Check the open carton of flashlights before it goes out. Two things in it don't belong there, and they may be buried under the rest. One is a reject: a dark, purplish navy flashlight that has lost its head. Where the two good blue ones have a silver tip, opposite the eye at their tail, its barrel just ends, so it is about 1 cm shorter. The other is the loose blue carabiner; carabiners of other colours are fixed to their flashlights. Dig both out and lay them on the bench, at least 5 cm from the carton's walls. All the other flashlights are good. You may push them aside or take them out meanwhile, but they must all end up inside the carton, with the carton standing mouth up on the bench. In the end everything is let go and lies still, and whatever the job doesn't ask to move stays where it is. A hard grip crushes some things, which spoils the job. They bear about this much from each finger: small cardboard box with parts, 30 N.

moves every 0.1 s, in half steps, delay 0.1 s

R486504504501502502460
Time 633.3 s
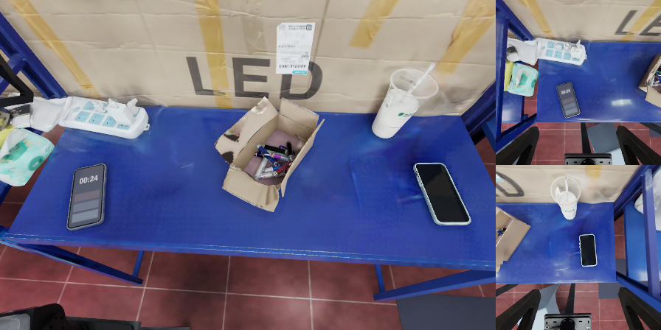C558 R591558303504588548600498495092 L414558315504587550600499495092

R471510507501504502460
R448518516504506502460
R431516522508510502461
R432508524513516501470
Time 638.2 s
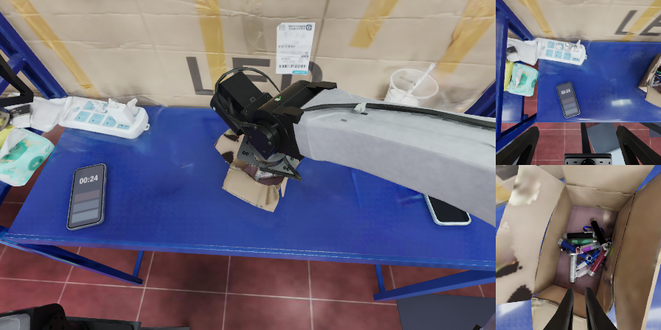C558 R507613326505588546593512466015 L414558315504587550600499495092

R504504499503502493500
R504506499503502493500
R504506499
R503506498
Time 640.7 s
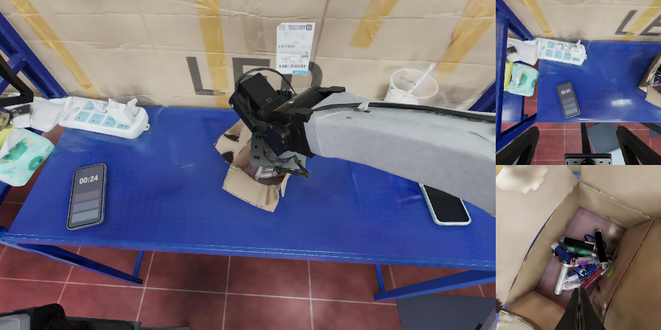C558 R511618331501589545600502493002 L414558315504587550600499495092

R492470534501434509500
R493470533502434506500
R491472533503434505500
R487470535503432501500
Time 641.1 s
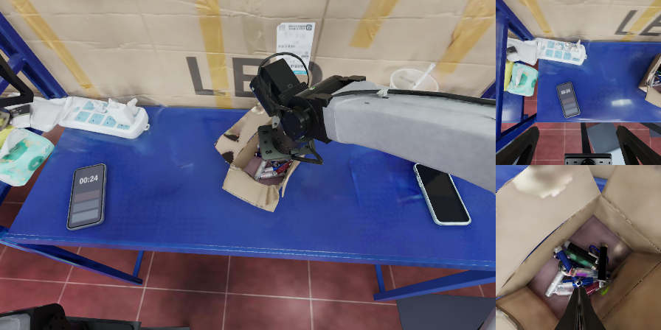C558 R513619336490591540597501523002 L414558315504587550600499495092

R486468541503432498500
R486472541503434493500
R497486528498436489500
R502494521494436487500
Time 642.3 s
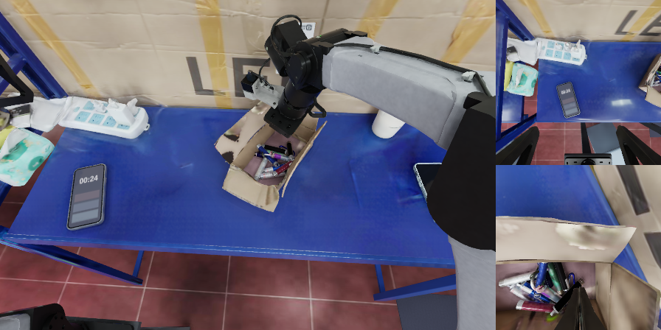C558 R514619351486595527555485582002 L414558315504587550600499495092

R503520486482488502500
R502512492483492504500
R499504496486494507500
R499504496486494507500
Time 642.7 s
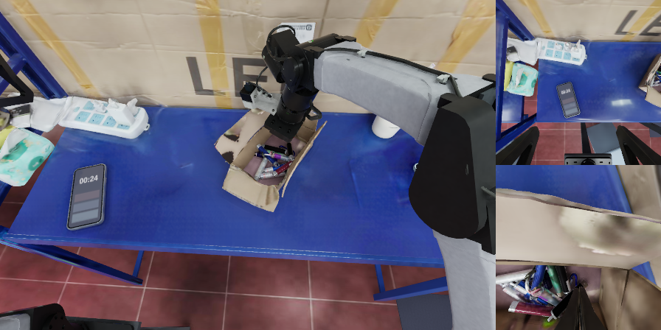C558 R514623350489597522552487584002 L414558315504587550600499495092

R500508493486494507500
R500510493486496507500
R499508491487496506500
R500502493488496508500
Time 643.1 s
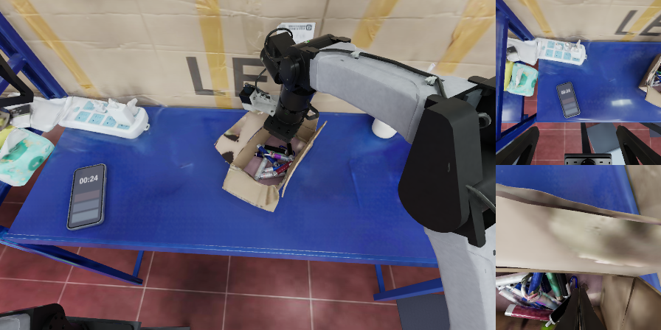C558 R515626350490598518551489585002 L414558315504587550600499495092

R498494494491496508500
R497492495492496510500
R497492495492496510500
R497492495492496510500
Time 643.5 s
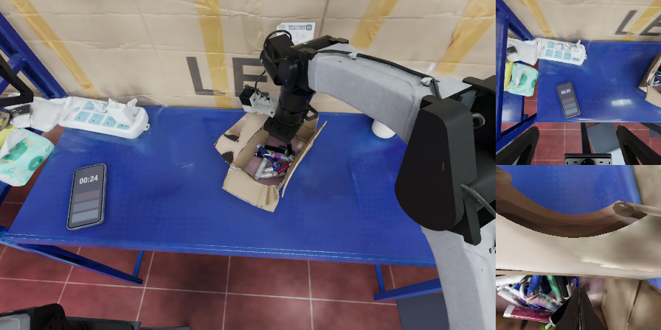C558 R515626349491598518551489585002 L414558315504587550600499495092

R497492495492496510500
R497492495492496510500
R498492497492496510500
R499494496494496509500
R499500496494498506500
R498502494496498505500
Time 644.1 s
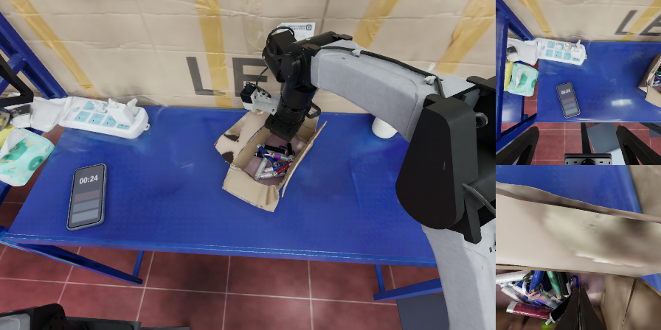C558 R515625350488598517551492586002 L414558315504587550600499495092

R497502492496498505500
R498502494496498505500
R498502494496498505500
R498502494496498505500
R498502494
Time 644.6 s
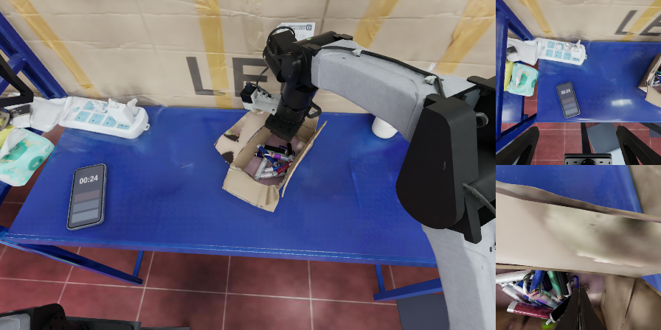C558 R514625350488598516551492586002 L414558315504587550600499495092

R498502494
R499502496
R501502494
R501502494
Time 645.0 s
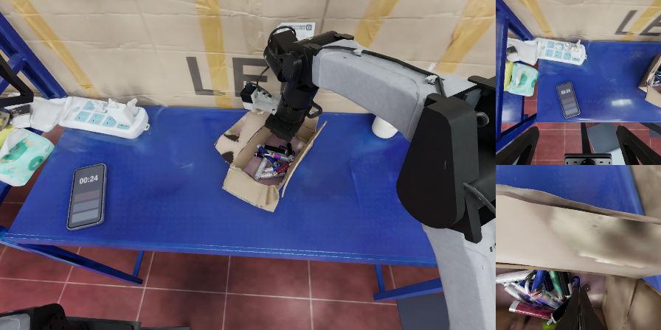C558 R514625349486598515551494586002 L414558315504587550600499495092

R502502496
R502502496
R502502496
R502502496
R502502496
R504506495
R504512495
R502514496500498500500
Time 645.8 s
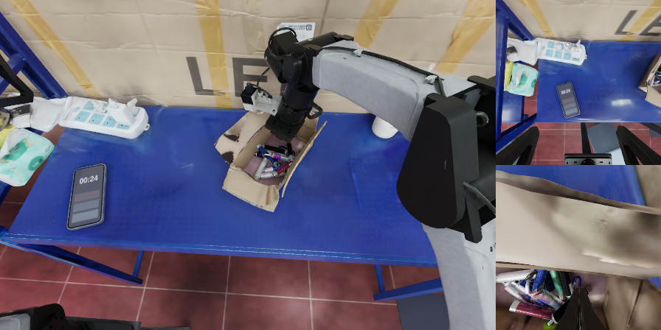C558 R514626349486598514550495586002 L414558315504587550600499495092

R501516497
R500500500
hold
hold
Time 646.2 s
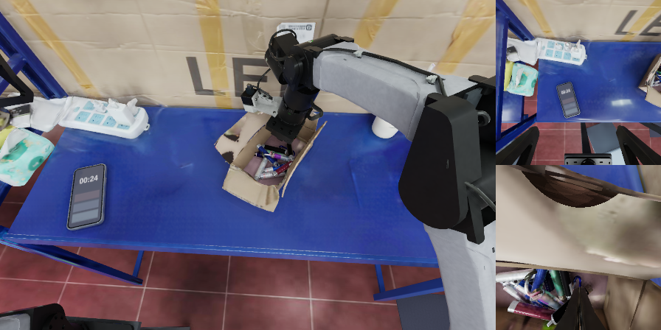C558 R515626349486598515550494587002 L414558315504587550600499495092

hold
R497498502506504498500
R496494501509506496500
R497498499510508493500
R499500496512510492500
R499506496510510493500
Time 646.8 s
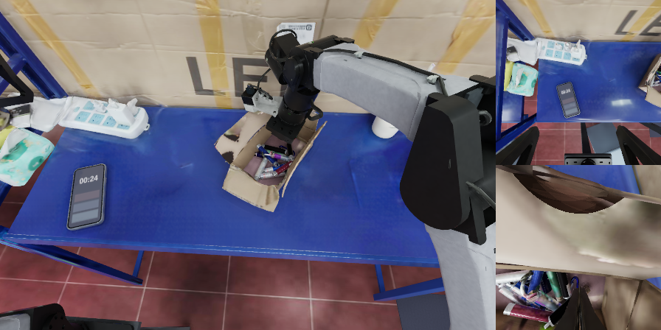C558 R515626350487598518551491586002 L414558315504587550600499495092

R497510492507508496500
R498512489502508496500
R498516489501508497500
R498522487499506496500
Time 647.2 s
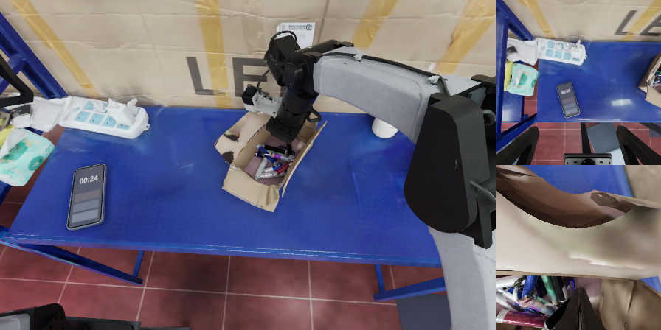C558 R515626351488597522552487585002 L414558315504587550600499495092

R497524485498506497500
R498530482496504498500
R496536479494504499500
R494538477494504499500
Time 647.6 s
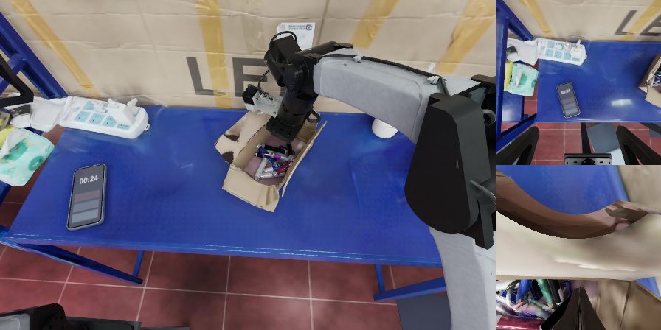C558 R516627352489596524552485584002 L414558315504587550600499495092

R496544476492504498500
R497548473489504498500
R493532486494502499500
R491526489
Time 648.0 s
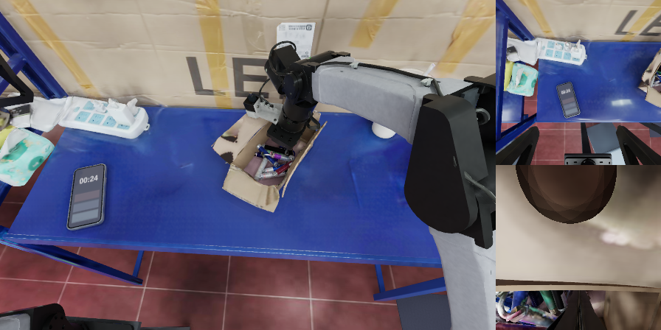C558 R516632350490597520553488584002 L414558315504587550600499495092

R491526489497502499500
R492526491
R489526495
R489528495499502498500
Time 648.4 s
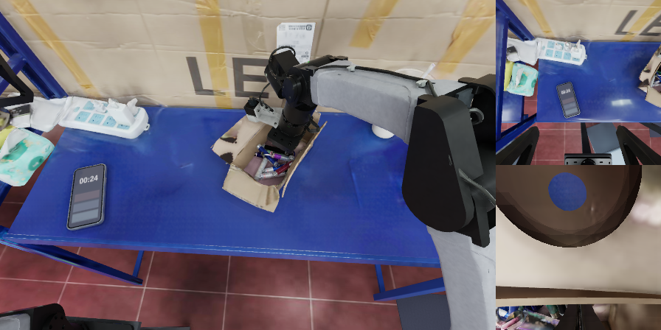C558 R517633349491598519552489584002 L414558315504587550600499495092

R489530495
R491536494
R491540494
R491542494498502497500
R491548494
R493552493
R492552491
R492552491
R492552491
R500500500500500500500
hold
R499500498
R494500499
R492494503
R490488507504500502500
R491486508502500503500
R491482508502500506500
R496484508499500510500
R500488507498502511500
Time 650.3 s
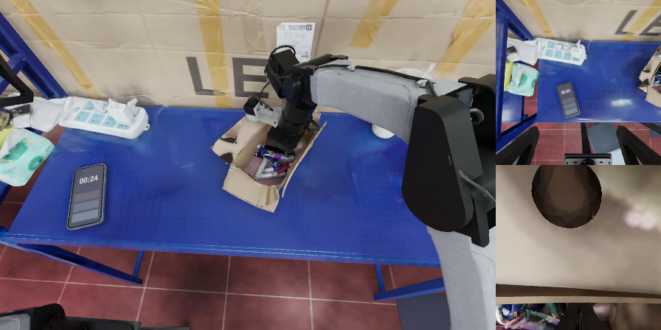C558 R516633349489598518552490585002 L414558315504587550600499495092

R502488506498502508500
R499488506
R496488505
R494488506
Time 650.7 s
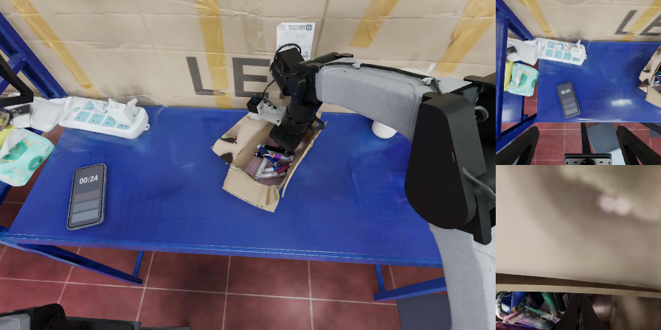C558 R517633349486598516554494584002 L414558315504587550600499495092

R496488508
R496488508
R497490507
R497490507
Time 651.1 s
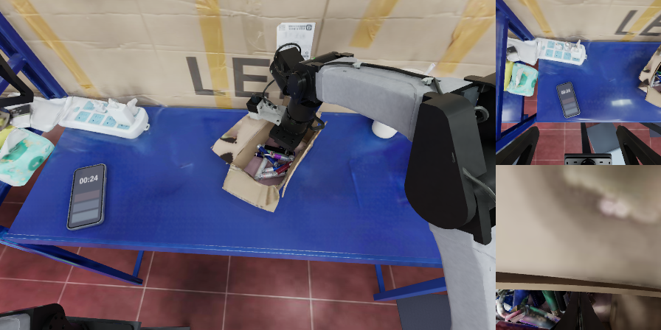C558 R517632349486598516553494584002 L414558315504587550600499495092

R497490507
R497490507
R497490507
R497490507
R497490507
R497490507
R498492504
R499496503
hold
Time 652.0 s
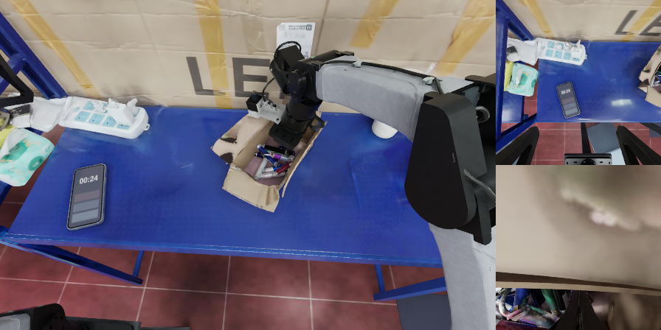C558 R517632349485597517553494584002 L414558315504587550600499495092

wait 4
R498496501
hold
hold
hold
R501498494499500498521
R503500491496500498521
R504502485495500496511
R504504481492500496500
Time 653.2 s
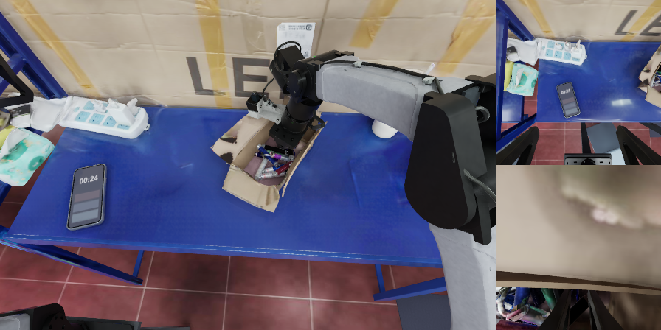C558 R517632349486598516553494584022 L414558315504587550600499495092

R504506478492500496500
R503504479492500496500
R501504483493500497500
R497502488496500501500
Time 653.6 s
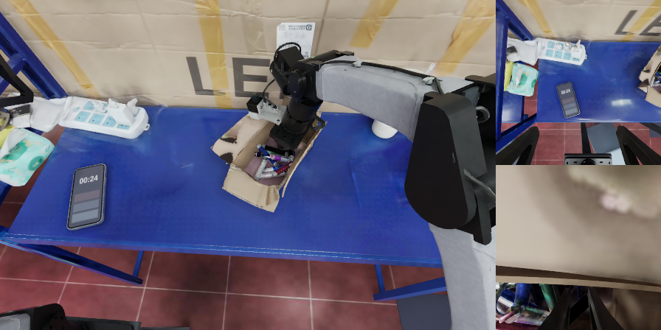C558 R517632348486598515553495584022 L414558315504587550600499495092

R492500491497500502500
R487500494499498506500
R485502496499498506500
R483506497500498507500
R484512498500498507500
R486518497
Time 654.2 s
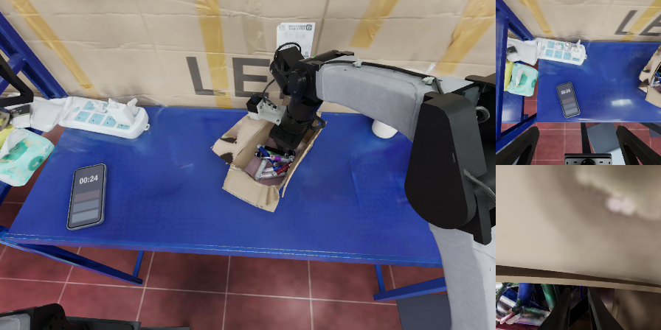C558 R516632348485598514553496585022 L414558315504587550600499495092

R488518496
R489524495
R491530494498500501500
R493536493
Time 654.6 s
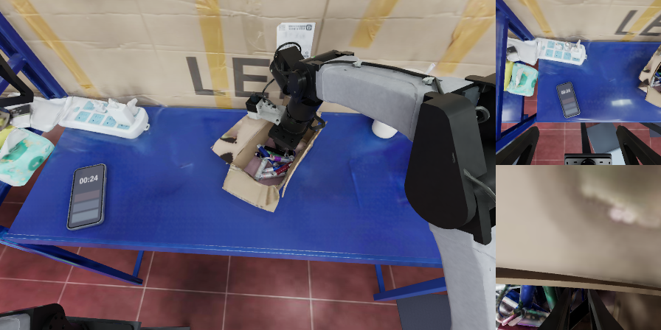C558 R516632348483598514553496585022 L414558315504587550600499495092

R494540492
R497546492496500501500
R496546491
R497548488494500499500
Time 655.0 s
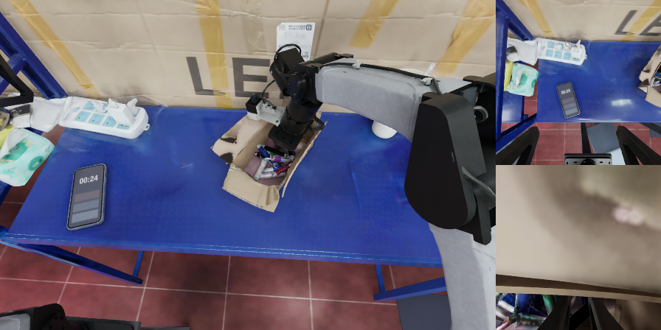C558 R516633348483597515553496585022 L414558315504587550600499495092

R497552488493500497500
R497554485492500498500
R498556487492500498500
R500560486492500498500
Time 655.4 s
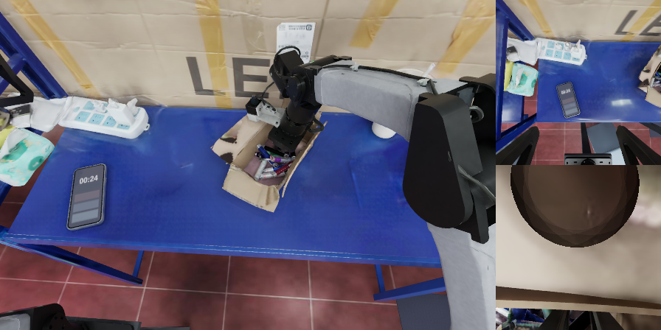C558 R516634348483597515553496585022 L414558315504587550600499495092

R497560485492500498500
R497560485492500498500
R497560485492500498500
R497560485492500498500
R497560485492500498500
R500500500500500500500
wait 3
R497504499500500500478
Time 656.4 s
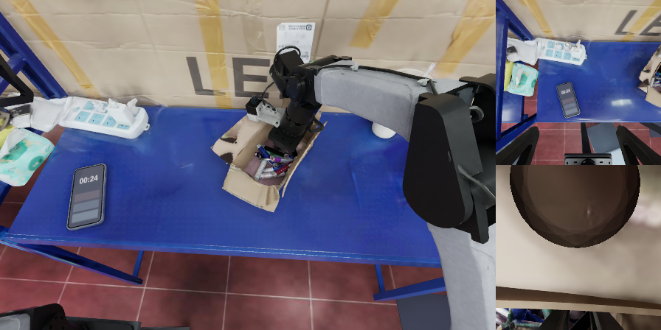C558 R516634348483597515553496585022 L414558315504587550600499495092

R499504498500500500478
R498506501500500500488
R498506501500500500488
R491502504500500500488
R484500508
R479486509
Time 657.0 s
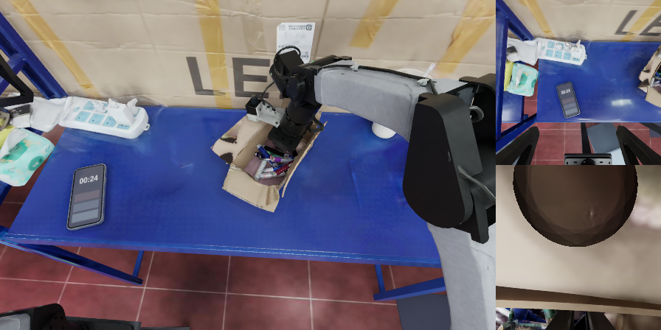C558 R515634348483597515553497585013 L414558315504587550600499495092

R479474509
R484448498502500499490
R487428487503500501490
R489404466509500503490
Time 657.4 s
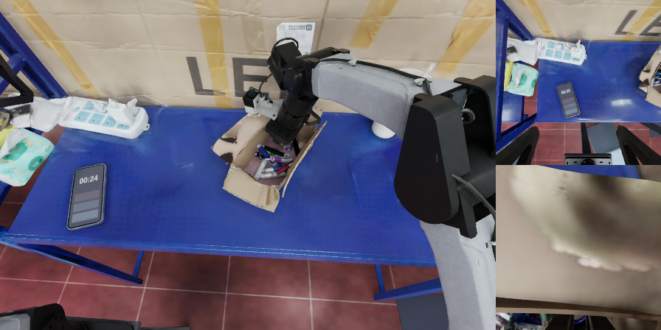C558 R514631352482597516553496585013 L414558315504587550600499495092

R490372456518502509490
R488360460523502513490
R485362474527502515490
R484402494522502512490
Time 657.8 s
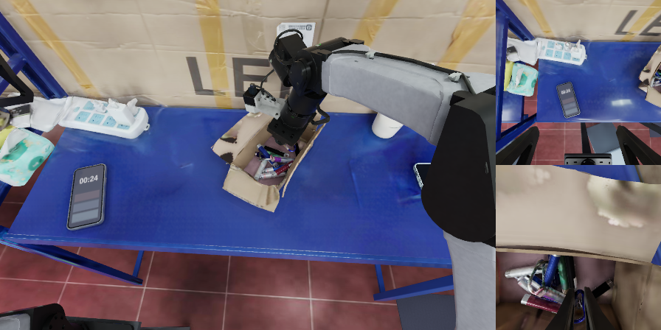C558 R514618345479596520553494585013 L414558315504587550600499495092

R488446496514502507490
R487468499511502505490
R487468499509502503490
R487466499511502505490
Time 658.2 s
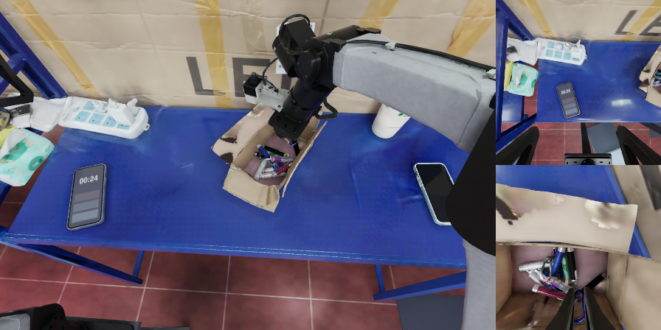C558 R514616345478595521553493585013 L414558315504587550600499495092

R486464500511502505490
R487464502511502505490
R487464502511502505490
R486464500511502505490
R487462502511502505490
R487462502511502505490
R486462500511502505490
R486464500511502505490
R486464500511502505490
R487462502511502505490
R487462502511500505490
R487464502511500505490
R487462502511500505490
R487462502511500505490
R487462502511500505490
R487462502511500505490
R486462500511500505490
R487464502511502505490
R491466501509502503490
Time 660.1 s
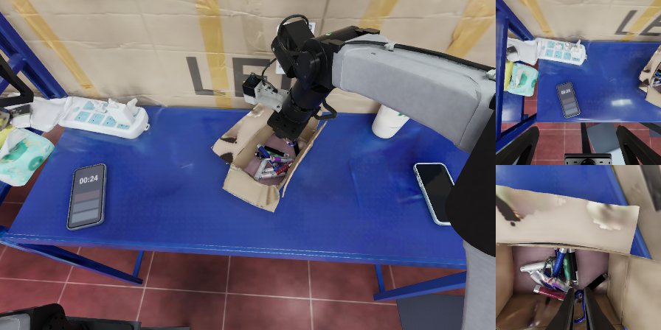C558 R513615344478595522553493585013 L414558315504587550600499495092

R497472502509502503490
R499476503508502502490
R499476503508502502490
R498476504508502502490
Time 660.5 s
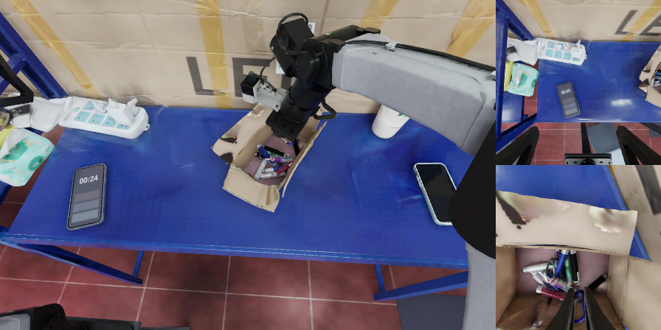C558 R512615344477595523553492585013 L414558315504587550600499495092

R498476504507502503490
R503460501509502503490
R507446496513502506490
R520416484520502508490
R535390477524502510490
R551402468521502510490
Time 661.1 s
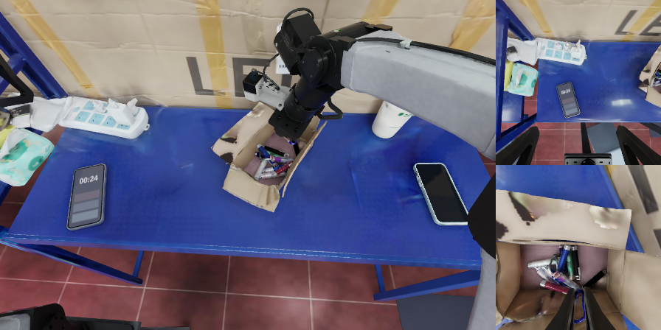C558 R514608340475593526553490584013 L414558315504587550600499495092

R562426463516502506490
R566462465508502502490
R569486463
R568492457503498498490
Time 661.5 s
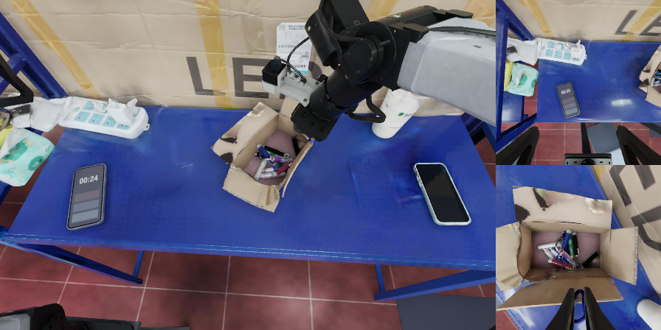C558 R522599334474591531555487583013 L414558315504587550600499495092

R569490452503498498490
R570480453504498499490
R571482452504498499490
R572488449502496499490
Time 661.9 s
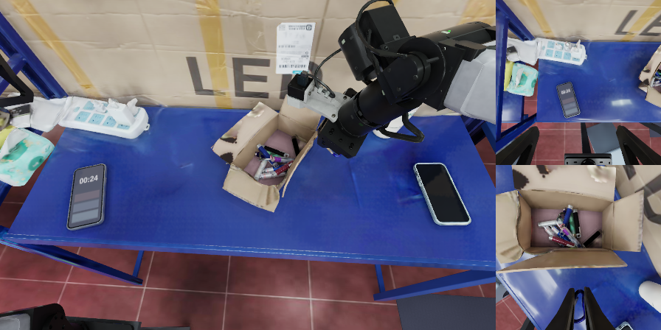C558 R533599326476592530555487583013 L414558315504587550600499495092

R570504446498496497490
R568518443496496498490
R556524448495496496490
R544544458495496496490
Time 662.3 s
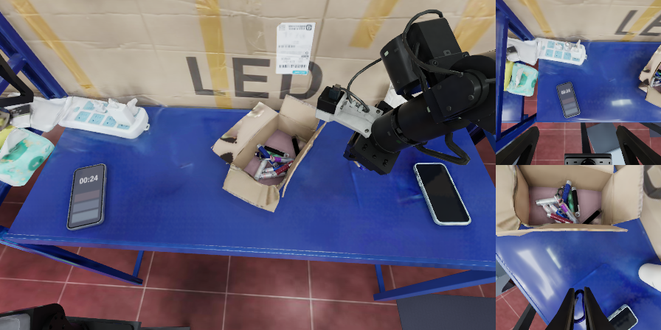C558 R545601317478593529555487582013 L414558315504587550600499495092

R532558472496494498490
R524568479
R519572492496496498490
R509572503496498498490
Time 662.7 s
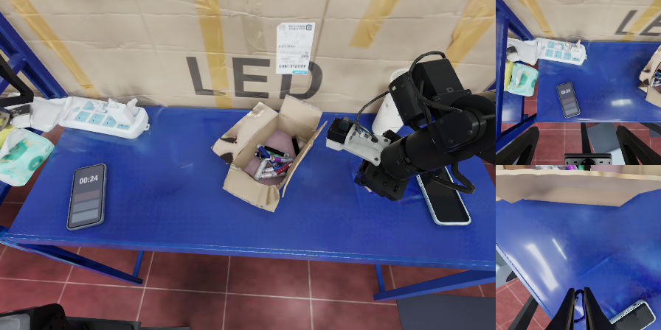C558 R550613310480595523554491584013 L414558315504587550600499495092

R507576510493498497490
R507588507488500496490
R508584504488500496490
R509572506491500497490
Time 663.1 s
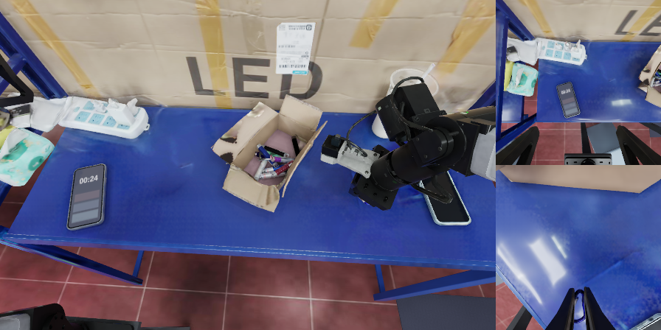C558 R549622311481596519553494585013 L414558315504587550600499495092

R507548507493500497490
R508542504
R508540502
R509540499
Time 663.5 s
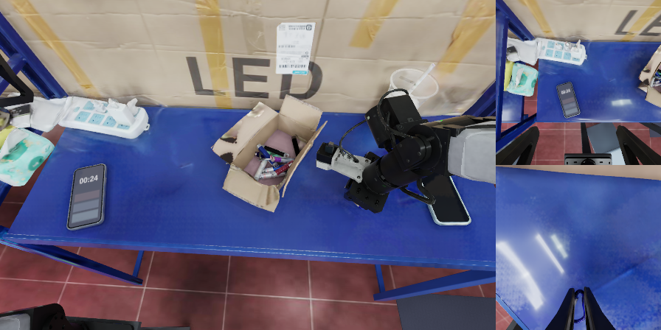C558 R549629312482597516553496585013 L414558315504587550600499495092

R509540496
R509538496494500499490
R511536495493500497490
R510536493493500497490
